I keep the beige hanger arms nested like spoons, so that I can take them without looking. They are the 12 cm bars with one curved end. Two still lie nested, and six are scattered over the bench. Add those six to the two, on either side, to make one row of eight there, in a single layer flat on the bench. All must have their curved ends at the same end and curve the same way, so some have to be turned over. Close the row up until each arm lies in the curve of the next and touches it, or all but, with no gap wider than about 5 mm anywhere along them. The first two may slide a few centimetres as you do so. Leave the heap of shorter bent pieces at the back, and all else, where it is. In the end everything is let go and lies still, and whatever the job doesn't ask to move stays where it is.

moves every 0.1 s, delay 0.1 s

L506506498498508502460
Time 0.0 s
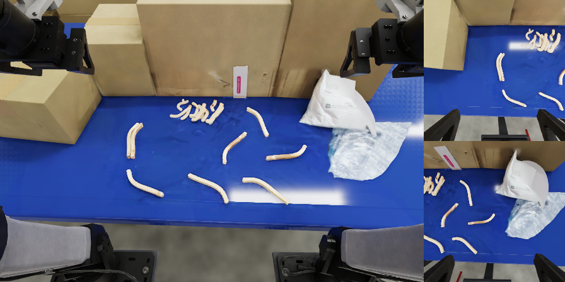C553 R575560336499589545600501499092 L439564337506588546600495497092

L513512496497515504460
L520519494496522506464
L525520493497525507483
L527519492499527507492
L528517492501527507500
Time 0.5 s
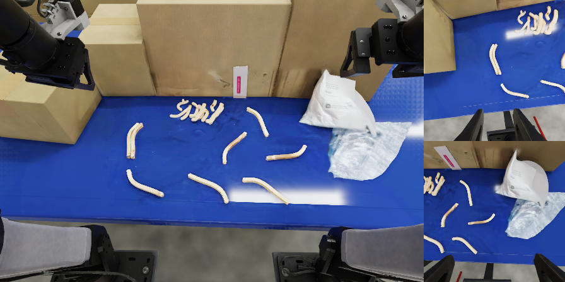C553 R575560336499589545600501499092 L447574334511593536597498475036

L528518492501527507500
L528520493501527507500
L528521493501526507500
L528522493501526507500
L528521494501526507500
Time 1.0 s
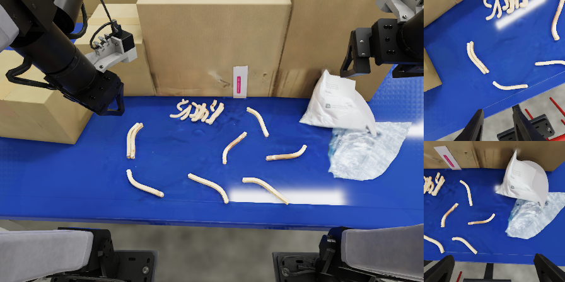C553 R575560336499589545600501499092 L461586328516596524580502440036

L528521494501526507500
L528521494501525506500
L528523494501525506500
L528524494500525506500
L528526495500525506500
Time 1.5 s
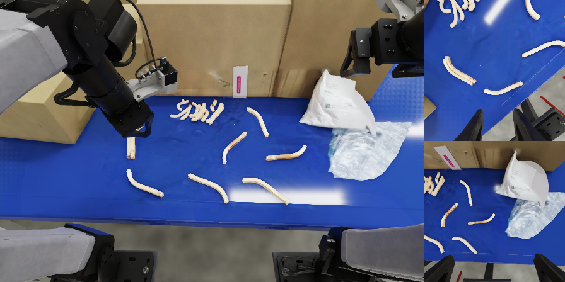C553 R575560336499589545600501499092 L471596324515597517559505419036

L529527495499525506500
L528529495498524506500
L529528495498525506500
L528529495499525506500
L529529494499526506500
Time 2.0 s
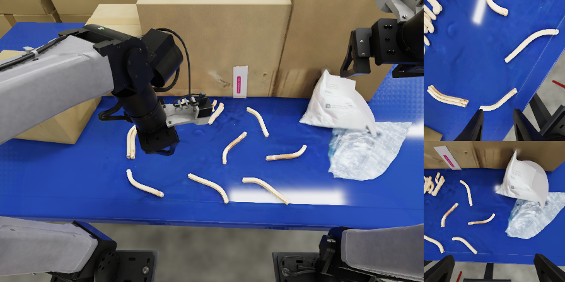C553 R575560336499589545600501499092 L483608320512599508530504405036

L528529494498526506500
L528529494498526506500
L527530494498526506500
L525530492497526506500
L523528493497526506500
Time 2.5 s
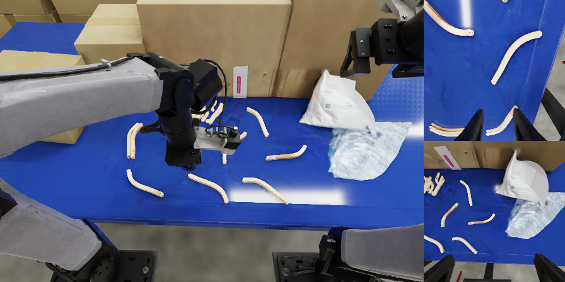C553 R575560336499589545600501499092 L495621316506600501494501400036

L515520495498519504500
L513517496498518504500
L511515496499517504500
L511517495498517505500
L509512496498514503500
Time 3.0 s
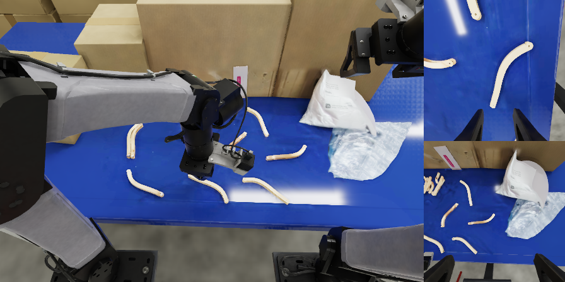C553 R575560336499589545600501499092 L500629314501600498473498404036

L506509497498511503500
L505507498499510502500
L505508497498510503500
L504508497498510503500
L503509497498509503500
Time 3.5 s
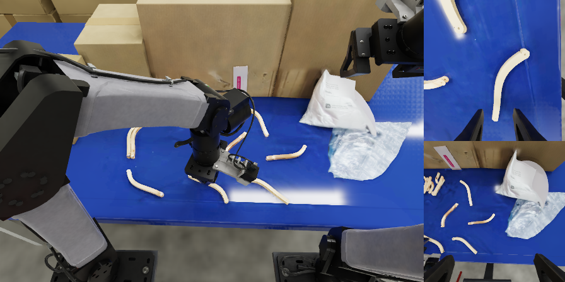C553 R575560336499589545600501499092 L501632314499600497464497407036

L504508498498509503500
L503506498498508502500
L502503498498506502500
L502500498499504501500
L501499498499503501500
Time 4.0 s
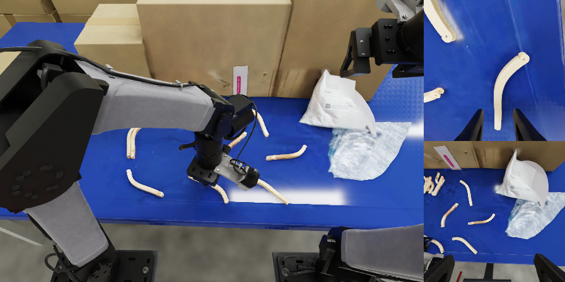C553 R575560336499589545600501499092 L501635314498600496459496409036

L501499498499503501500
L500499497499503502500
L500499497499502502500
L500499498
L498499499
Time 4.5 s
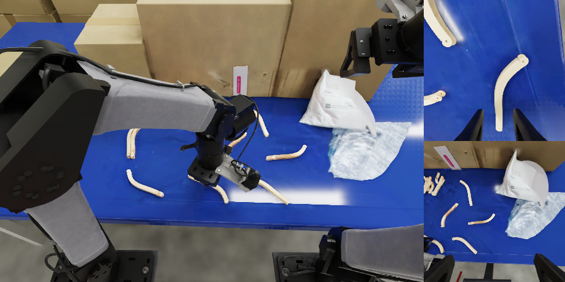C553 R575560336499589545600501499092 L503635314498600497456496410036

L497499498
L496500497
L496500497
L497500498
hold
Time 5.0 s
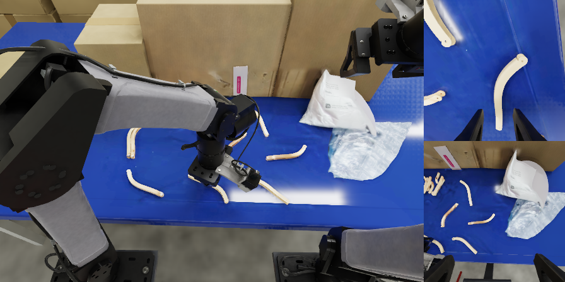C553 R575560336499589545600501499092 L502634313496600496456495410036

hold
L502504500
L504508500
L504509500
L505509501
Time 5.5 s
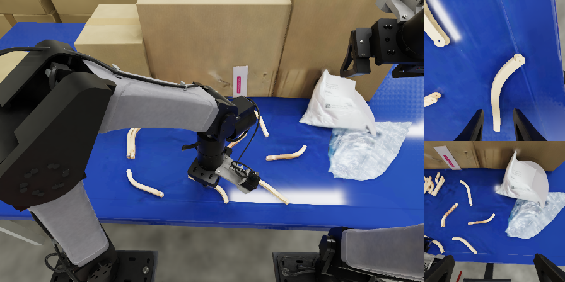C553 R575560336499589545600501499092 L501636312495600494456492410036

L505509503
L505510503
L505511503502500497500
L504511502502500497500
L503512501
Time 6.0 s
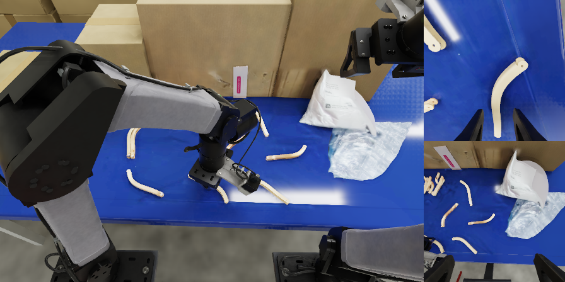C553 R575560336499589545600501499092 L502637313495600494456493411036

L502511501
L502509501
L502507501
L501507500
L501507500
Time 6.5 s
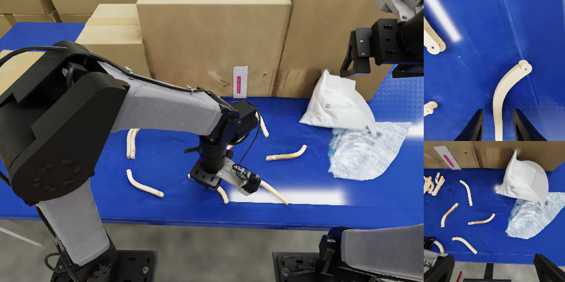C553 R575560336499589545600501499092 L502638313495600495456493411036

L501507500
L502505500
L502502501
L502501501
hold
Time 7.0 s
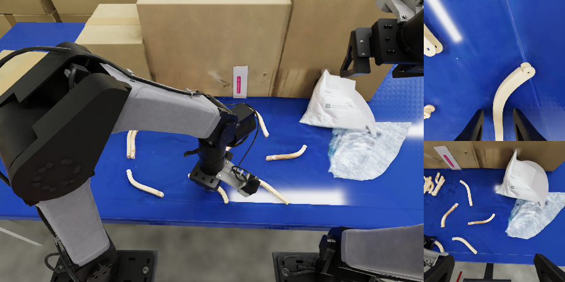C553 R575560336499589545600501499092 L503640313497600496456495410036

hold
hold
hold
L499500499499500500464
L500500499499500500464
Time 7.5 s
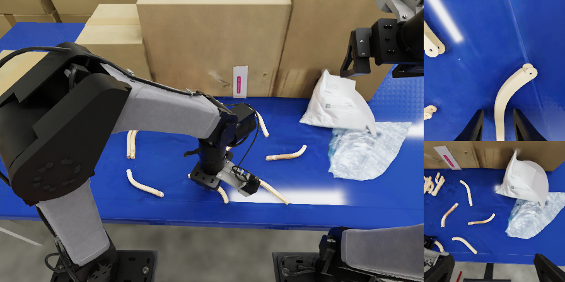C553 R575560336499589545600501499092 L503640313497600496456495410011

L500500499499500500487
L500500499499500500492
L499500499499500500492
L500500499499500500492
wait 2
L500493499
L500487499
L500482499499498500491
L500476499500496500492
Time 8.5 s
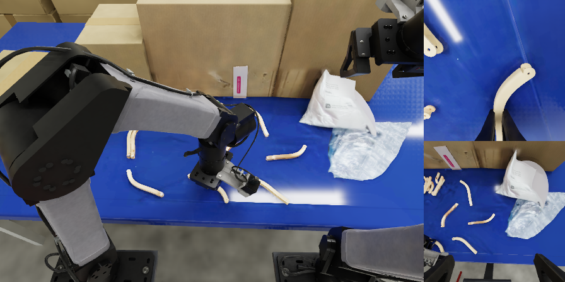C553 R575560336499589545600501499092 L502639313495600495456493410009

L499475502500490499492
L496476504501484499492
L491476508501478498492
L487476512502474498492
L483477516502471498492
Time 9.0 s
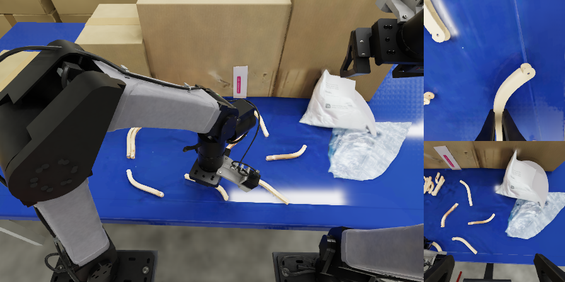C553 R575560336499589545600501499092 L500637314495600493471492405009

L482478517502471498492
L481479518503471498492
L480480519503470498492
L479480519503470498492
L478481519503470498492
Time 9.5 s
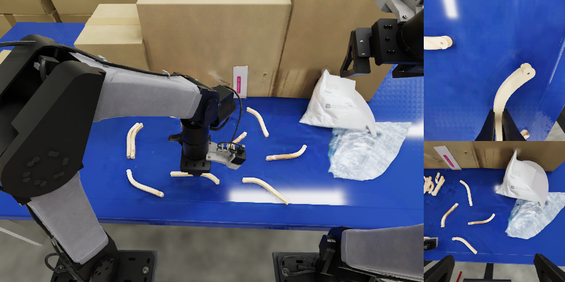C553 R575560336499589545600501499092 L492635320496600492506492401009

L478482519503471498492
L479481520504471498492
L479482521504471498492
L479482521504471498492
L478482522504471498492
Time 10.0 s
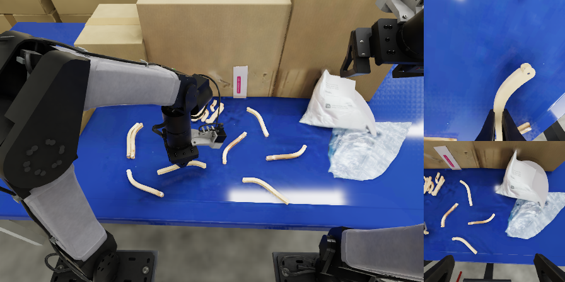C553 R575560336499589545600501499092 L482634328499600492544493410009

L477483521504471498492
L477484521503471499492
L477486520503471499492
L478487520502472499492
L477491519501471500492
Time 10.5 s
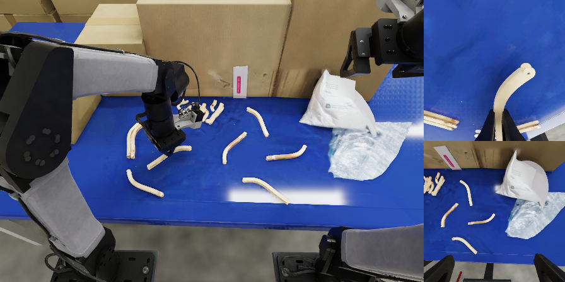C553 R575560336499589545600501499092 L473632335502600495570495428009

L477493519501471500492
L476495518500471500492
L476495518500471500492
L476495519501471500492
L477495519501471500492
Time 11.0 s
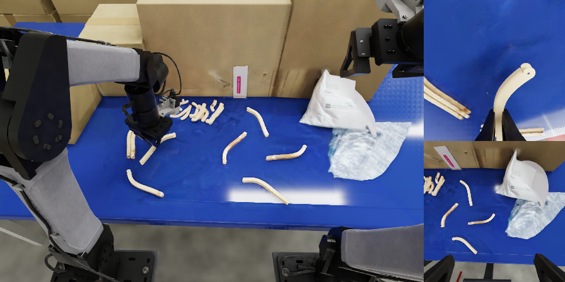C553 R575560336499589545600501499092 L463632343503600496591496460009

L478496518501471500492
L478498518501470500492
L479499517501470500492
L481501516501470500492
L484502515501472500492
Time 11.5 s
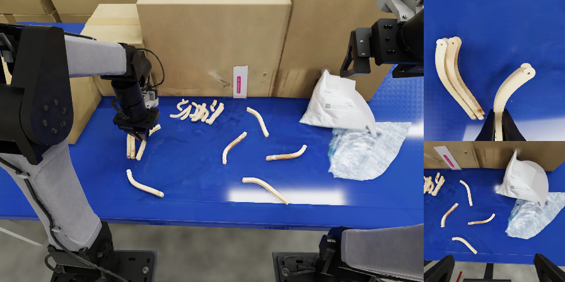C553 R575560336499589545600501499092 L455634349504600496599496490009

L489500513502478500492
L492501512503483500492
L495501512503486500492
L495503513504488500492
L496503513504490500492
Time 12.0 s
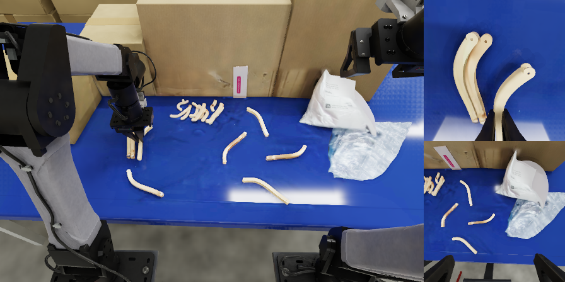C553 R575560336499589545600501499092 L452636349504600494599497510009

L496502513505493500492
L497503512505495500492
L497505510504496500492
L496506508503497500492
L496505506503497501492
